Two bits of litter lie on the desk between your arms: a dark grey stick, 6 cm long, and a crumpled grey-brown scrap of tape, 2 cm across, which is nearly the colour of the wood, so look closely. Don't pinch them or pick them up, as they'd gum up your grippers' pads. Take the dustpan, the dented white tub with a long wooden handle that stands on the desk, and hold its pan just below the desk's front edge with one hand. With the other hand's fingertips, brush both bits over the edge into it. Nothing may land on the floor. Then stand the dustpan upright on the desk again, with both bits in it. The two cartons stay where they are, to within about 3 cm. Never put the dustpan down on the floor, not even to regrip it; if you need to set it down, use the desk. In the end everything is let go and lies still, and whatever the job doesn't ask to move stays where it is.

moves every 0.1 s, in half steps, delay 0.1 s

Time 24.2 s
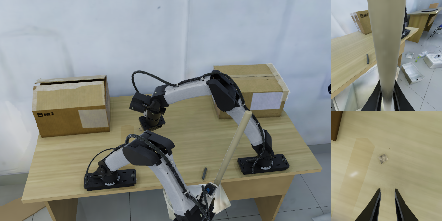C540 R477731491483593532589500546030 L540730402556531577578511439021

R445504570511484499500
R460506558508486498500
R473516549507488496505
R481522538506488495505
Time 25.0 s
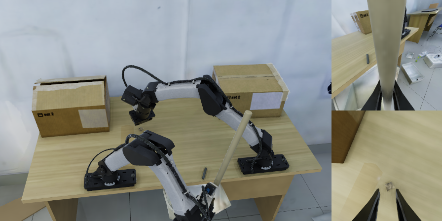C540 R465733505479591536585499553034 L540730402556531577578511439021

R495516516
R496520513
R495524516
R493526517
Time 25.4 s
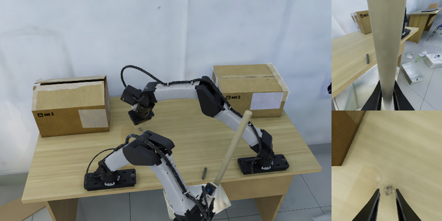C540 R464734506479591536584498554034 L540730402556531577578511439021

R494526519
R492518515
R495512512
R496508509
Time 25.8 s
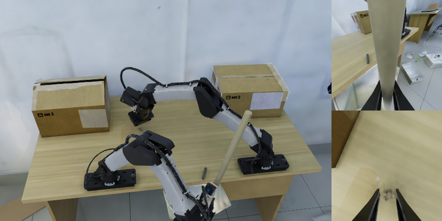C540 R464737507480591536584497554034 L540730402556531577578511439021

R496506509
R496506509
R496506509
R495506507
R496506506
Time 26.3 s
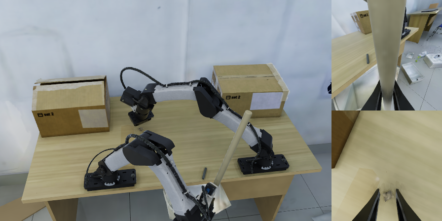C540 R464737508480591536584497555034 L540730402556531577578511439021

R496504502
hold
hold
hold
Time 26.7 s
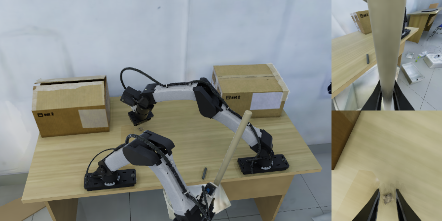C540 R463737509479590537583497555034 L540730402556531577578511439021

hold
hold
R501502497
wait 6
R502508499500500500478
R502512504500500500478
R503518505500502500489
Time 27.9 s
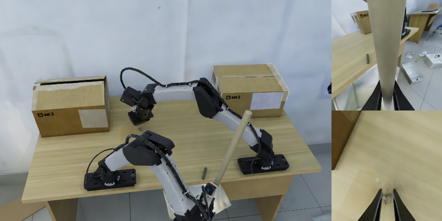C540 R463738508479591537583497555013 L540730402556531577578511439021

R502516504
R502518504
R503518505
R503518505
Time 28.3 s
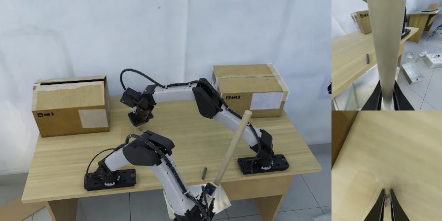C540 R463739508479591536583498555013 L540730402556531577578511439021

R503518505
R502518504
R502516504
R502516504
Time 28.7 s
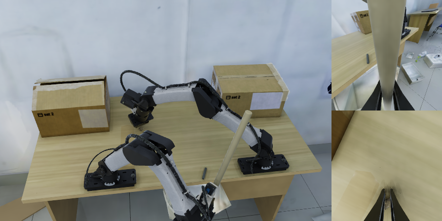C540 R463741509479591537583498555013 L540730402556531577578511439021

R504518503
R505520502
R500500500500500500500
R500500500
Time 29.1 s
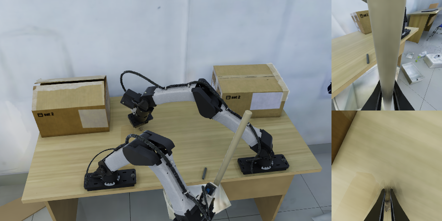C540 R462741509477590537583498555013 L540730402556531577578511439021

hold
hold
hold
hold
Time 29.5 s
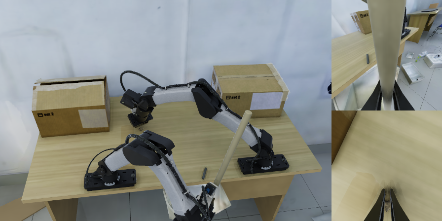C540 R462741509478590537583498555013 L540730402556531577578511439021

R508506498 L510500502
R514512497499502498500 L521500503
R521514489 L530500503
R526514480 L539500503
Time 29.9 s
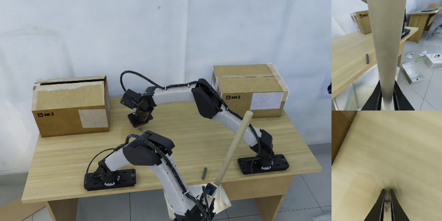C540 R462741509477590537583499555013 L540731403556531577578512438021

R534516470 L543498501
R540514464496502493500 L546494497
R555516448492502488500 L535492494
R560516432488502484500 L526490494
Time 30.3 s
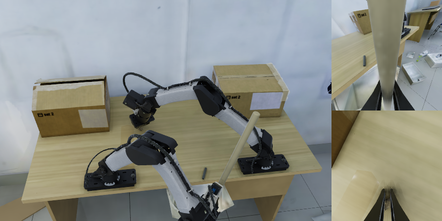C540 R464741507474588539584501555013 L544732404555532577578513439021

R566516418485502483500 L520492495
R568516412482502482500 L517492494
R572516406479500481500 L517492494497500495490
R574516405477500480500 L515492495497500495490
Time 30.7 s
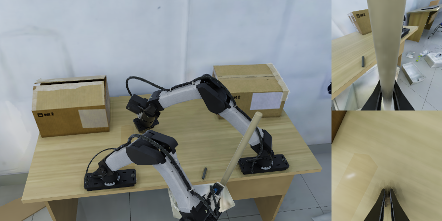C540 R471741498478591536584499554013 L545732404555532577578514438021

R574516403477500480500 L513492496497500495490
R578516401476500478500 L508494498
R580516400476500478500 L504494500
R580516400474500479500 L504496500
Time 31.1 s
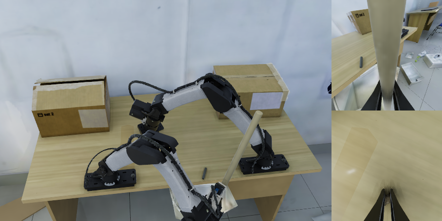C540 R477741488481594530584499554013 L547731403556532577578512438021

R582516401474500479500 L502496499
R583514403473500478500 L502496499
R583514403475502477500 L500496500
R586514404475502477500
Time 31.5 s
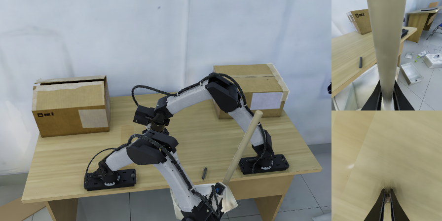C540 R484741476485596523584500555013 L547731403556532576578511438021

R588514403476502478500
R590514402478502478500
R589514404481502480500
R587514405485504483500
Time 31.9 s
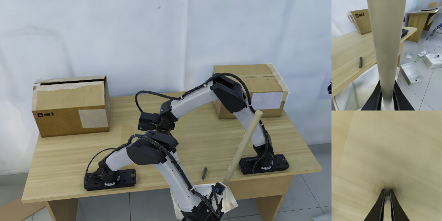C540 R491741465489598517583500555013 L547731403556532576578511438021

R588514407488504484500
R585512411488504486500
R583512416491504487500
R584512418492504488500
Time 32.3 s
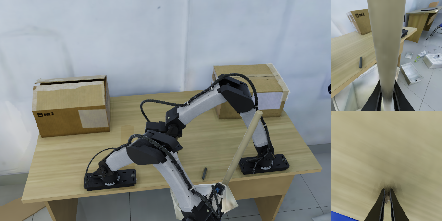C540 R498741453490598515583500556013 L547731403556532576578511438021

R582512419492506488500
R581512420492506488500
R577512426492506488500
R577512430492506488500
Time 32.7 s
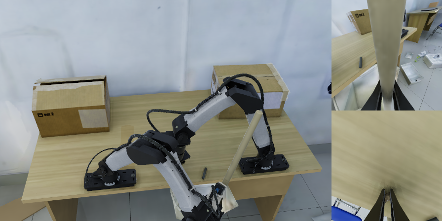C540 R505741442490598515583500556013 L547731403556532577578511438021

R576512433492506488500
R575512436494506487500
R573512439494506487500
R571512445494506487500
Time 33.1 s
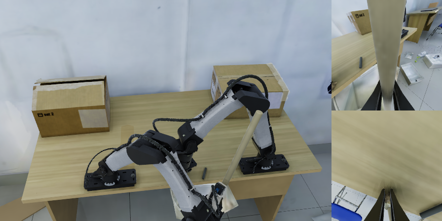C540 R510741433490598514582500557013 L547731403556531577578511438021

R500500500500500500500 L500500500
R500500500500500500500
R496500509
R500500509
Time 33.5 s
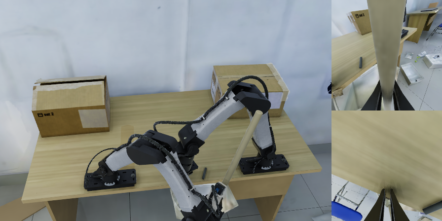C540 R510741431490599513583501556013 L547731403556531577578511438021

R502500504
R502500504
R502500504
R502500504
